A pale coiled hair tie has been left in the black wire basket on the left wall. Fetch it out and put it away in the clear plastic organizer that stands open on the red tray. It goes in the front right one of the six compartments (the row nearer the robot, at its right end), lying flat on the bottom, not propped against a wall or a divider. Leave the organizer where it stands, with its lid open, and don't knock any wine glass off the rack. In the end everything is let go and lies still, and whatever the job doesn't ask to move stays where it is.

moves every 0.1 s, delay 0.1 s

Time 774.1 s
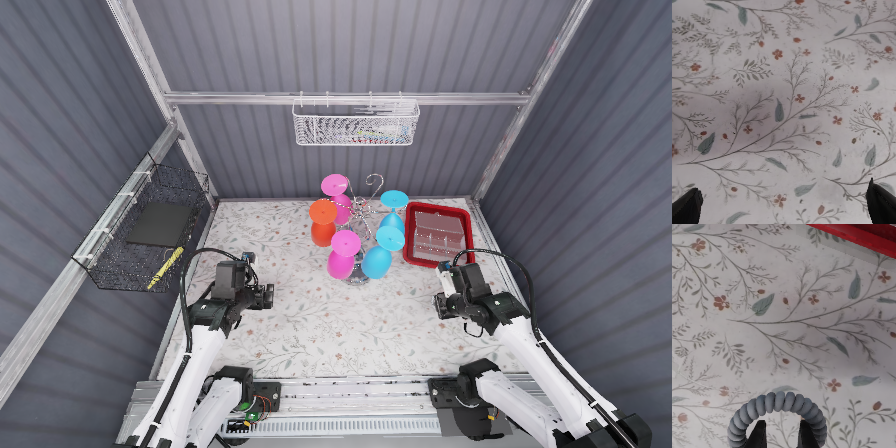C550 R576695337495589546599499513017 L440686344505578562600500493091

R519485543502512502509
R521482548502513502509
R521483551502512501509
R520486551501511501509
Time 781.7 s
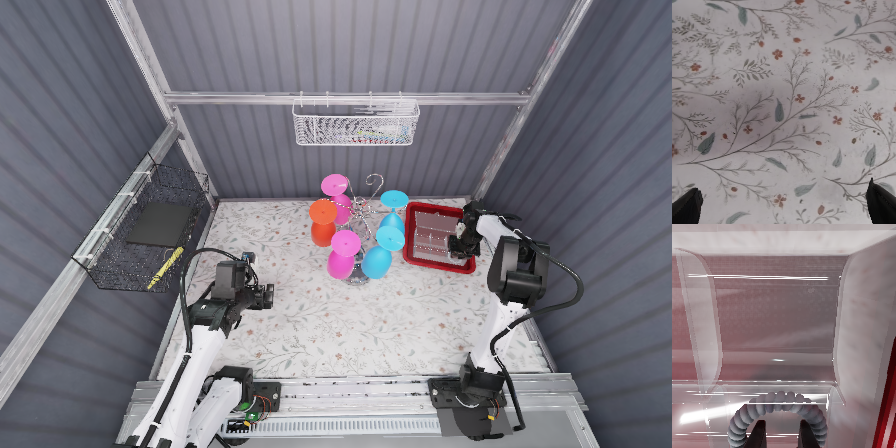C550 R609718390504599513598499479018 L440686344505578562600500493091

R500504499499500500509
R500504499499500500509
R500504499499500500509
R500504499499500500509
R500504499499500500509
R500503499499500500509
R500503499499500500509
R500503499499500500509
R500503499499500500509
R500503499499500500509
R499503499499500500509
R499503499499500500509
R499503499499500500496
R499503499
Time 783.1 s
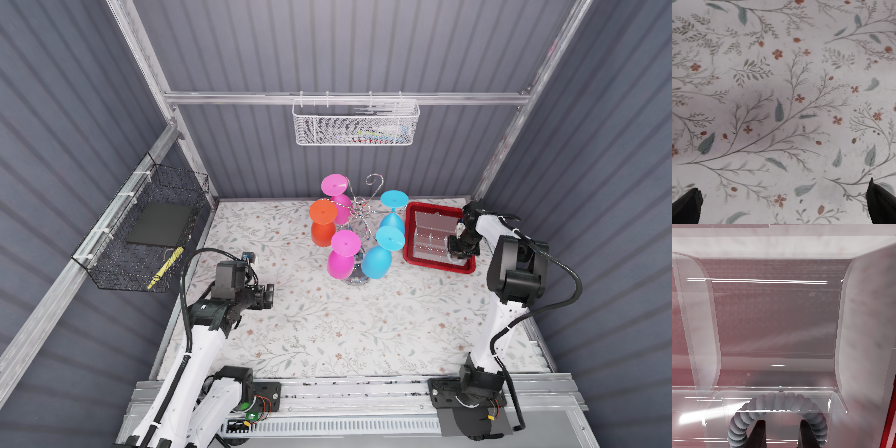C550 R609718390504599512598499479018 L440686344505578562600500493091

R499503499
R500502498
R500502498
R500502498
R500502498
R500502498
R500502498
R500502498
R501502498
R501502498
R500502498
R500502498
R500502498
R500502498
R500502498
R500502498
R500501498
R500491499502500500500
R501482499504500499500
R501464499509500498500
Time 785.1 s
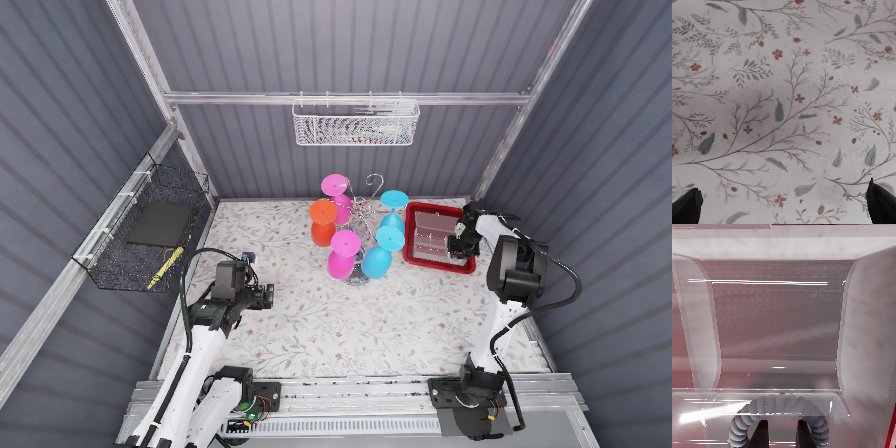C550 R609719390503599512598499479015 L440686344505578562600500493091

R500446500513500498500
R499429497517500497540
R499415499521500496540
R499427500518500497540
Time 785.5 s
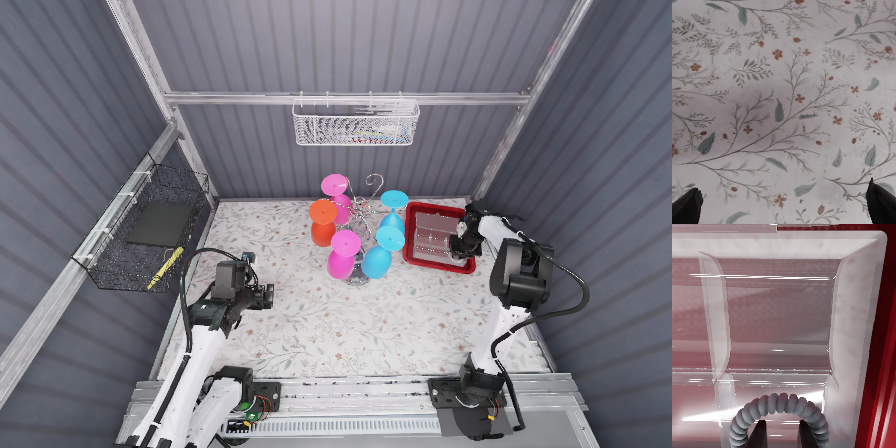C550 R608713389505598518598499478017 L440686344505578562600500493091

R497431493517500496540
R493437483516500496540
R494448484513500497540
R495452495513500498540
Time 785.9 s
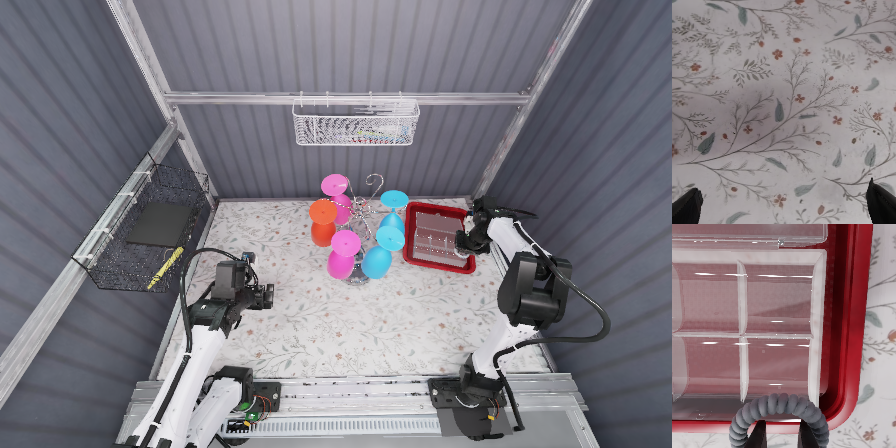C550 R608699383508596528598499478017 L440686344505578562600500493091

R497462504511500498540
R498472504508500499540
R497473504508500499540
R497473504508500499540
R498473504508500499540
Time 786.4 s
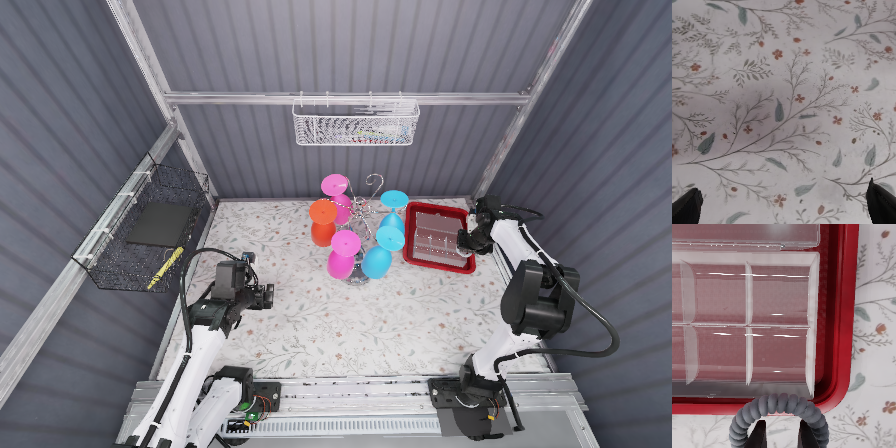C550 R607695383508595532598499479017 L440686344505578562600500493091

R499476504507500499540
R500484503505501500540
R501493503502501500540
R500499502500500500540
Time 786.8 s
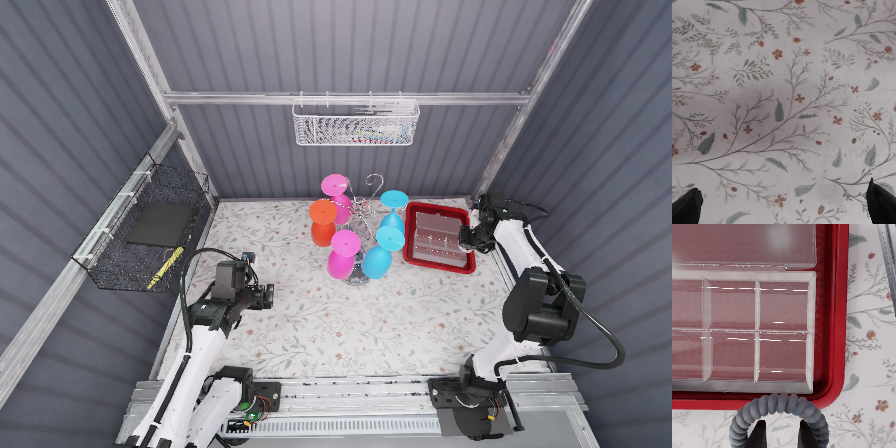C550 R607690384509592537598499478017 L440686344505578562600500493091

R500500502500500500540
R500501501499500500540
R500503500499500500540
R500503499499500500540
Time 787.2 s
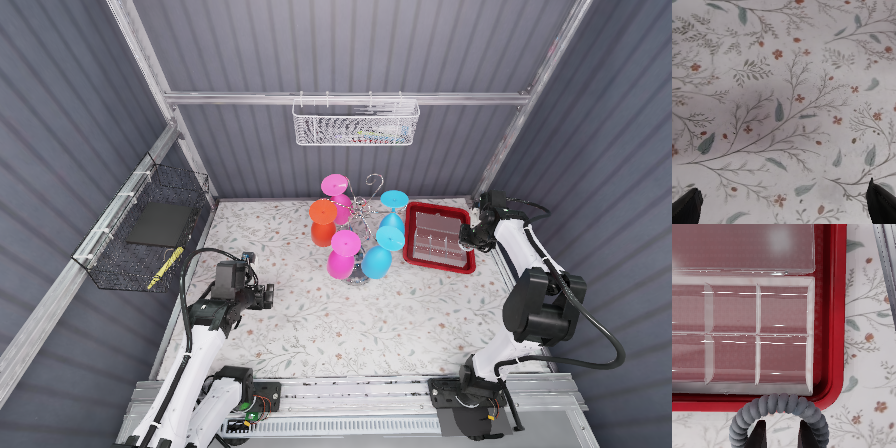C550 R607688385509592538598499478017 L440686344505578562600500493091

R500504499499500500540
R500504499499500500540
R500504499499500500540
R500504499499500500540
R500504499499500500540
R496509506497501501509
R493514513496502502509
R494522517494502503509
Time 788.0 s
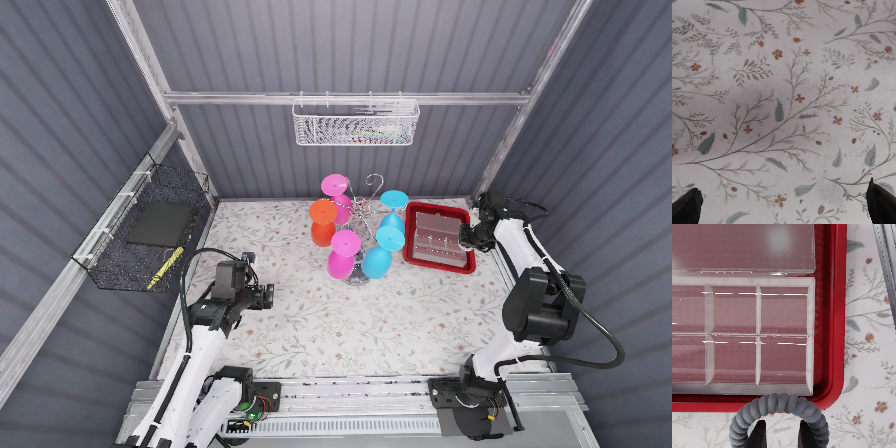C550 R606690386509593537597499478017 L440686344505578562600500493091

R499525516494501502509
R504526509493501502509
R505523504494501502509
R506519502495501502509
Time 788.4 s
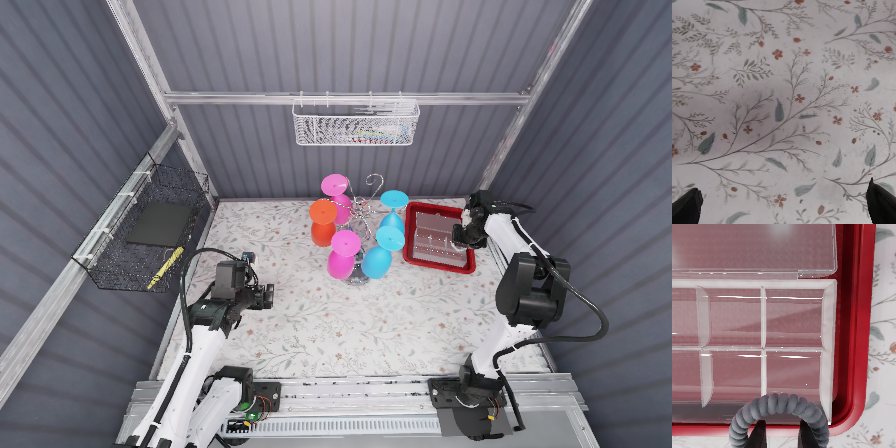C550 R605698390508595530597499477018 L440686344505578562600500493091

R506514501496501502509
R505512501497500502509
R505511501497500501509
R505510501497500501509
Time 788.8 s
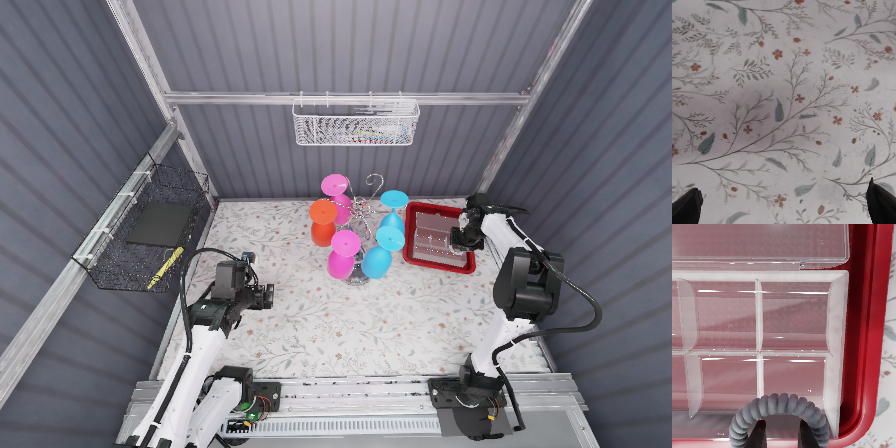C550 R606703390507596526597499477018 L440686344505578562600500493091

R505511501497500502509
R506510501497500502509
R506510500497500502509
R505508500498500502509
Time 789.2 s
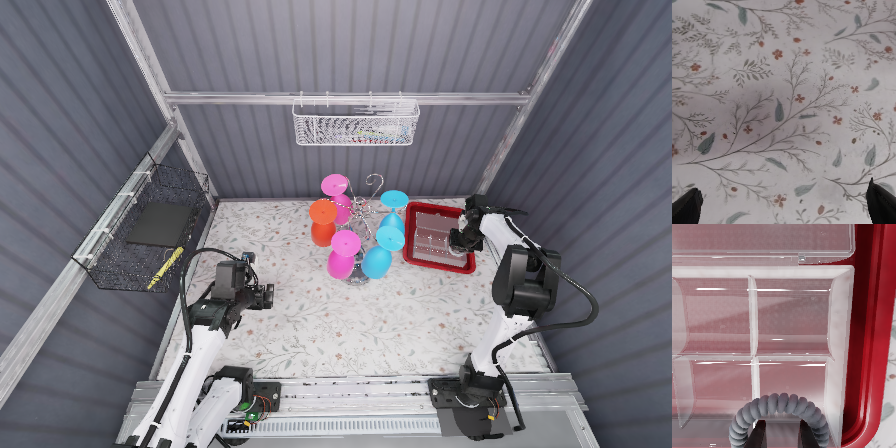C550 R606706390507597523597499477018 L440686344505578562600500493091

R504506500498500501509
R503504500499500501509
R503503500499500501509
R503503500499499501509
R503503500499499501509
R503502500499499501509
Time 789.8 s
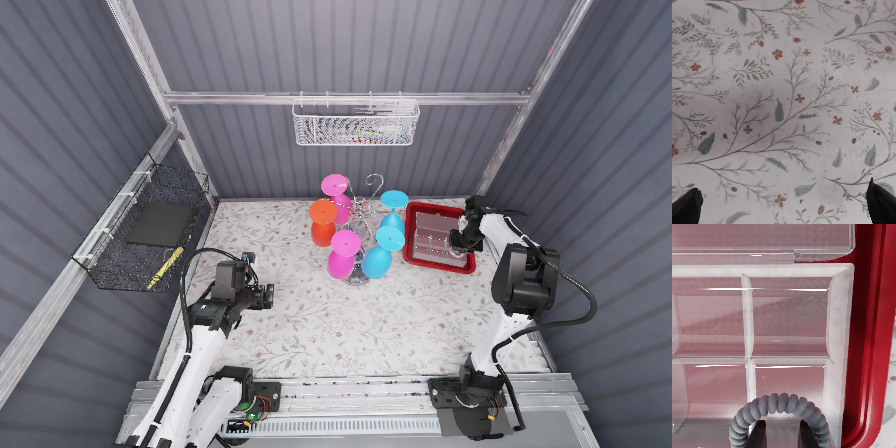C550 R607707390507597522597499476018 L440686344505578562600500493091

R502501500500499501509
R500500499500499501509
R499500499500499501509
R499500499500500501509
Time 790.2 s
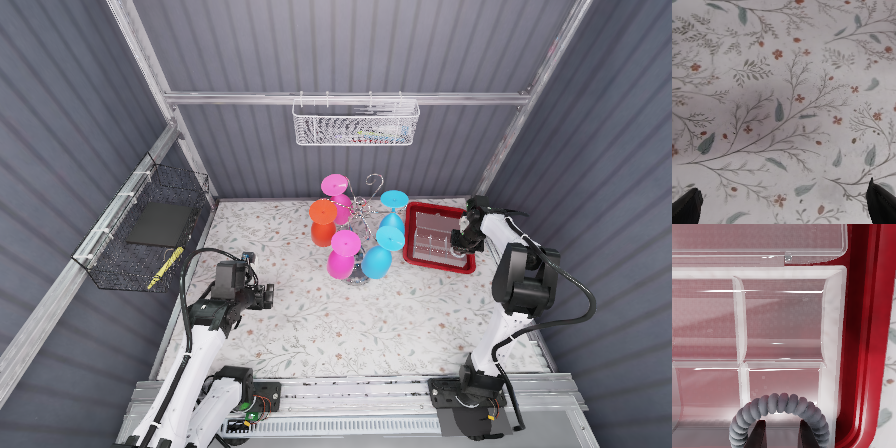C550 R608707390506597522597499477018 L440686344505578562600500493091

R499500499500500500509
R500500499500500500509
R500500499500500500509
R500504499498500500509
R500509499497500500509
R500513499496500501509
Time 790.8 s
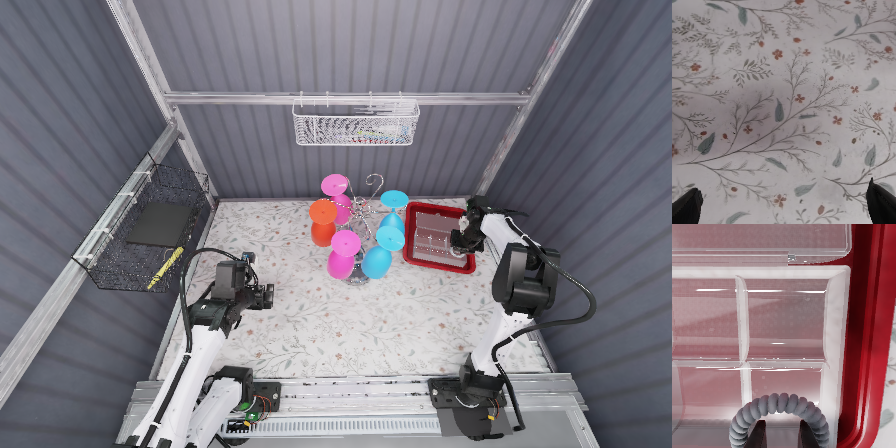C550 R607708390506597522597499477018 L440686344505578562600500493091

R501515499496500501509
R501513498496500501509
R502511497497500500509
R502511497497500500509
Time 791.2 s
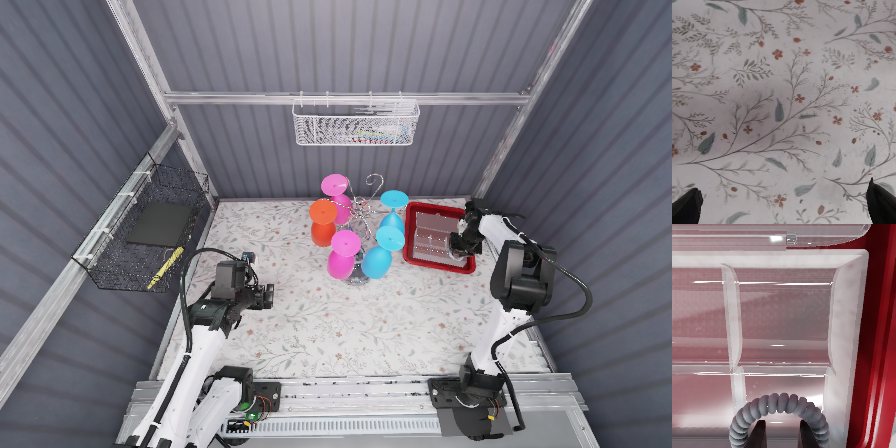C550 R607712389505598518597499477018 L440686344505578562600500493091

R501512497496500500509
R501515498496500501509
R501515498496500501509
R501512499497500500509
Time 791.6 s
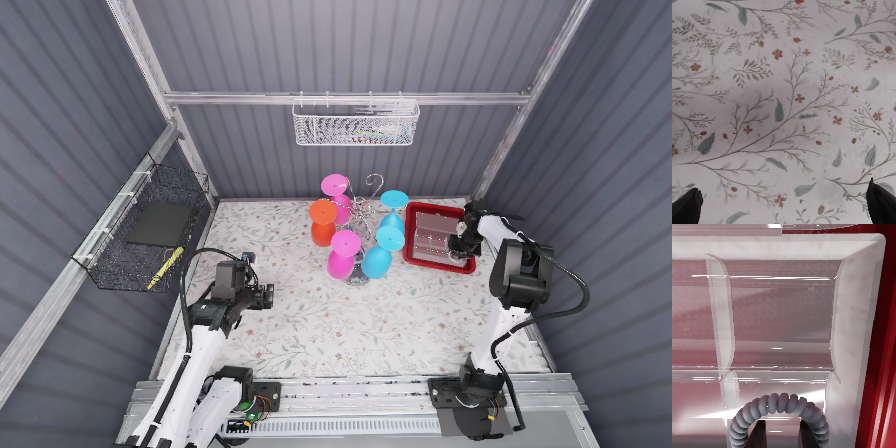C550 R608715388504599514597499477018 L440686344505578562600500493091

R501510501498500500509
R501510502498500500509
R500510502498500500509
R501508502498500500509
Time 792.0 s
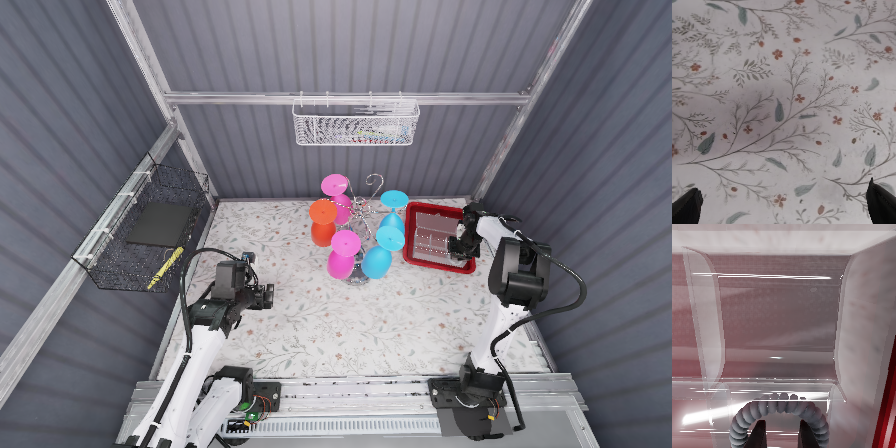C550 R608718388504599512597499477018 L440686344505578562600500493091

R500505501499500500509
R500503501499500500509
R500503501499500500509
R500503501499500500509
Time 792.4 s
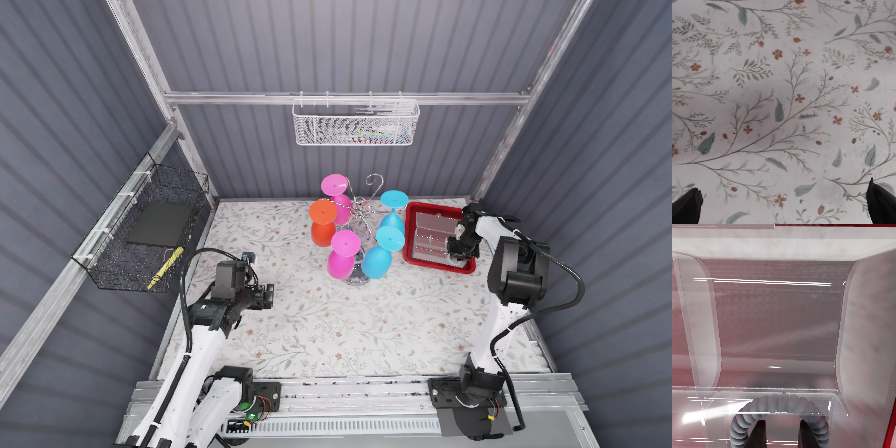C550 R608719388504599512597499477018 L440686344505578562600500493091

R500503501499500500509
R500503500500500500509
R500503500500500500509
R500503500500500500509
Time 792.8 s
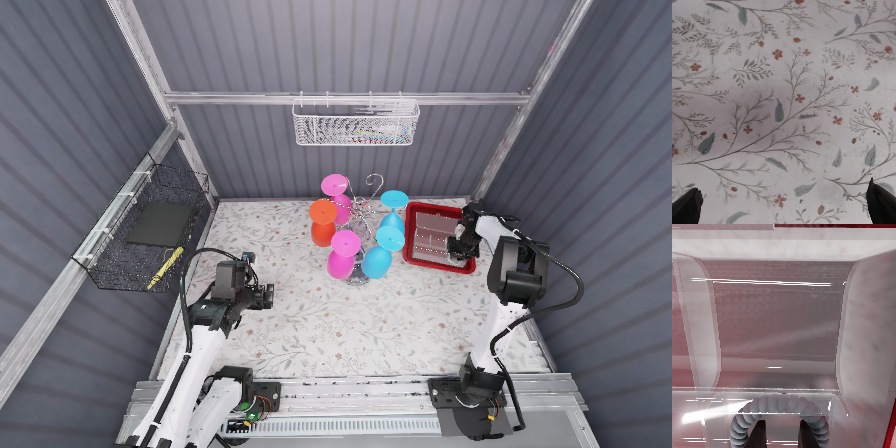C550 R608719389504599512597499477018 L440686344505578562600500493091

R500503500500500500509
R500503500500500500509
R500502500500500500509
R500502500500500500509
R500502500500500500495
R500502500500500500495
R500502500500500500494
hold
